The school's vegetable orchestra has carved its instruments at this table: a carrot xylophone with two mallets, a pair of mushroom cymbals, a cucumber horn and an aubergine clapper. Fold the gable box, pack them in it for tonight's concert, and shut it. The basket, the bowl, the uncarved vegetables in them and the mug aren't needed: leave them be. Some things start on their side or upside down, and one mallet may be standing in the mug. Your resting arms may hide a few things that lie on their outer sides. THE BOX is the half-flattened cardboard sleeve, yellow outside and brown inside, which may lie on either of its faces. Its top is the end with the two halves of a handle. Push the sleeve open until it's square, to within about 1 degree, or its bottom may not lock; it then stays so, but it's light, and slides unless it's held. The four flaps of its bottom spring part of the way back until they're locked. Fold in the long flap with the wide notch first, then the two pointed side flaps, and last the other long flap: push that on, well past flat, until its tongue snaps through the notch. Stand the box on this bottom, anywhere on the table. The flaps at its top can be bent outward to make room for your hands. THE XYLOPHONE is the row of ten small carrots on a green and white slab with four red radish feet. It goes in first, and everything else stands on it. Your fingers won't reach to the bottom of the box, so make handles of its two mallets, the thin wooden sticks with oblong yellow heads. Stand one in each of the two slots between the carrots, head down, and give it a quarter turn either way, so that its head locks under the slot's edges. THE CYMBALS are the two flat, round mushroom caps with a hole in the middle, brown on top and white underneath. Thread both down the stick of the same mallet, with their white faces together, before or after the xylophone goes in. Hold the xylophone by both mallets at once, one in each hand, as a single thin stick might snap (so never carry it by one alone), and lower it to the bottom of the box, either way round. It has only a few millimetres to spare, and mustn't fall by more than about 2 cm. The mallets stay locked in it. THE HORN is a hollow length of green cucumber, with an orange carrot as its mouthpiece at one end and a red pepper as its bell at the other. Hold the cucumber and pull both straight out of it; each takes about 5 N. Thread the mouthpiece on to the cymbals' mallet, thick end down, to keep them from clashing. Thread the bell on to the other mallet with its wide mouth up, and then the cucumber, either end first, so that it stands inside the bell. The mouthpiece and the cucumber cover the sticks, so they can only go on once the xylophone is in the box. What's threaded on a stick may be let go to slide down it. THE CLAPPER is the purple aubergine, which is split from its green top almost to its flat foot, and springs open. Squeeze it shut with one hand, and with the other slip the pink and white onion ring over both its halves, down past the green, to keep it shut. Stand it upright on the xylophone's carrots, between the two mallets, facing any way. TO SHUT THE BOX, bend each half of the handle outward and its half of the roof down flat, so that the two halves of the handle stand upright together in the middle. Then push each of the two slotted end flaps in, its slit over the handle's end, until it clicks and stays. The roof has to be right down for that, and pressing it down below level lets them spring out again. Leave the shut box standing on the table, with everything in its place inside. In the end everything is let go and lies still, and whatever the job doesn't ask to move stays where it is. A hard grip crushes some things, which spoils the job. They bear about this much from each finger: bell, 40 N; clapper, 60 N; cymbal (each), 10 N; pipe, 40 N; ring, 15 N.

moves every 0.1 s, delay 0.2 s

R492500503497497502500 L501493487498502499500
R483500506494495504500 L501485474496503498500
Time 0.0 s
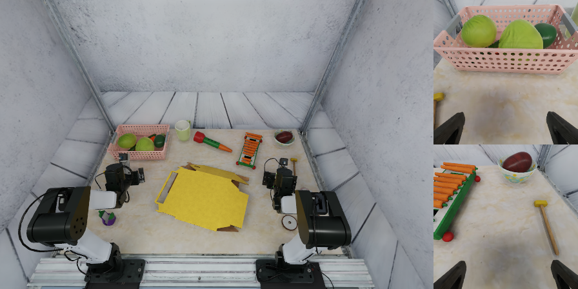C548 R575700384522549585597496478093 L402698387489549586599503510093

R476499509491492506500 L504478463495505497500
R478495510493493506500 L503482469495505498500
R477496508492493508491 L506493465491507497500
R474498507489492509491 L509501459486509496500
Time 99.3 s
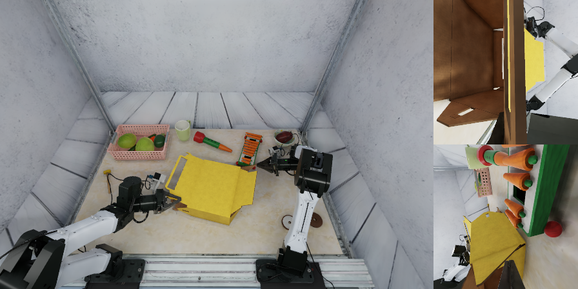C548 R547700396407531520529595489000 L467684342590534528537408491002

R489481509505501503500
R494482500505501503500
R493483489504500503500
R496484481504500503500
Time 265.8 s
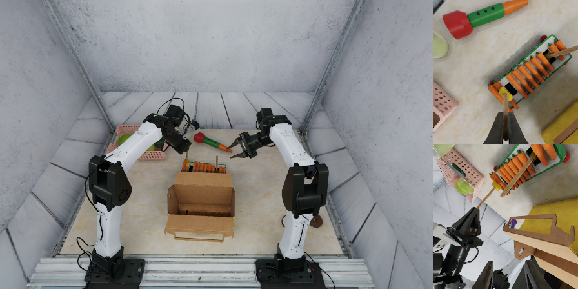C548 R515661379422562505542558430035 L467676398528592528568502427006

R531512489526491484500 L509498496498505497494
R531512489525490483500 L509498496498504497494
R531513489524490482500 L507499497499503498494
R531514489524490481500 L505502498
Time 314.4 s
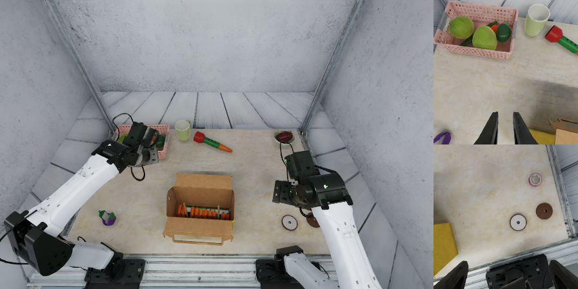C548 R568657329516592537595496469088 L432656375487577563598499521018

R507539501497497505500 L501513505
R504540504499496504500 L502511503
R502542506501497504500 L502512502497501500500
R501547506501497504500 L502512501497501500500
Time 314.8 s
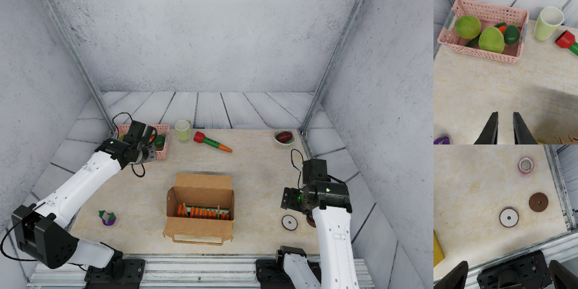C548 R575668327516594531594495466088 L430658378486577563597499524018

R499534506501498503500 L502512501497501500500
R500533508502498503500 L502510500497501500500
R501536508502499503500 L501505500
R502545505501500504500
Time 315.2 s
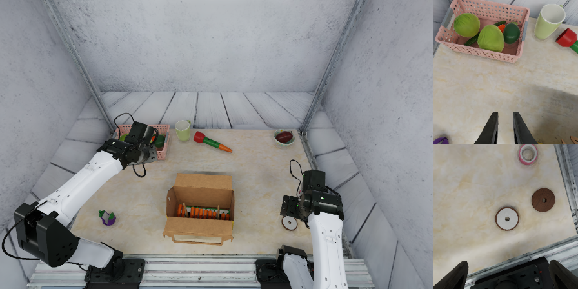C548 R576679327515594531594496466088 L431660378486578561597500523018

R501535504501499504500
R500529506502499503500
R500525507503499503500
R499527504502499503500
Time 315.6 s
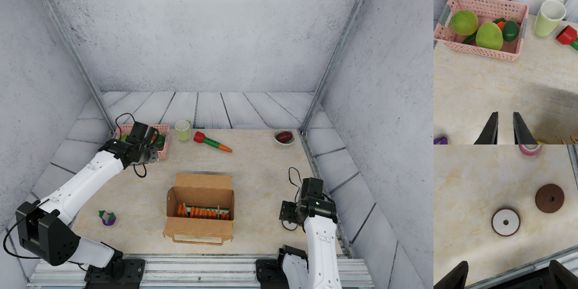C548 R578690327515594530593496464088 L431661378486578561597499523018

R499524503501499503500
R497520503501499503500
R497517503501499503500
R497517501500499504500
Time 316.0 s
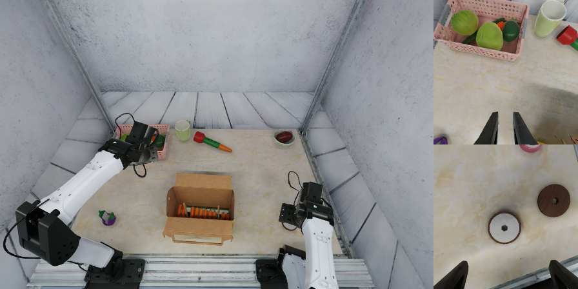C548 R579696327516594531593496464088 L431661378486578561597499523018

R496517500500499504500
R496518500500499504500
R495518500500499504500
R495515499500499504500
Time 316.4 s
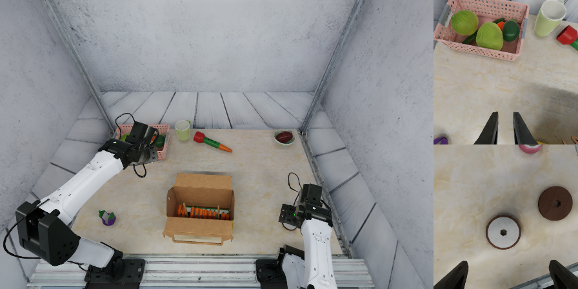C548 R580699328516593532593497464088 L431661378486578561597499523018

R495511499500499504500
R494509499499499504500
R494509498499499504500
R494509498499499504500
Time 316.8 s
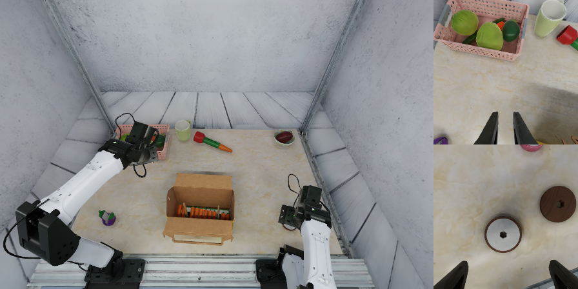C548 R580700328516593533593497464088 L431661378486578561597499523018

R494509498499499504500
R494508498499499503500
R496505499
R498503499
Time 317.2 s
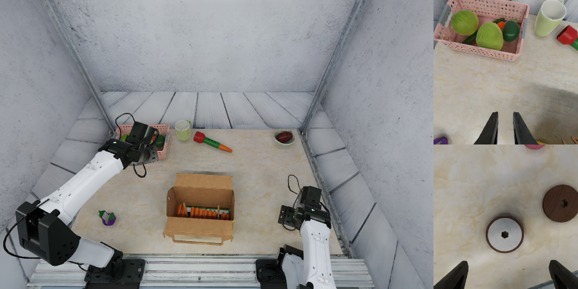C548 R579702328514593533593499464088 L431661378486578561597499523018

hold
hold
hold
hold
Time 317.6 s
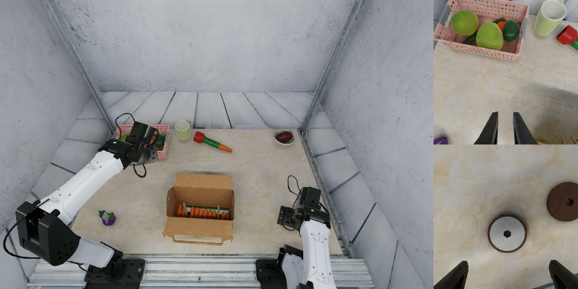C548 R579702328513594533594500465088 L431661378486578561597499523018

hold
R501514504
R502529508
R503536511
R504528515
R507518520505500498500
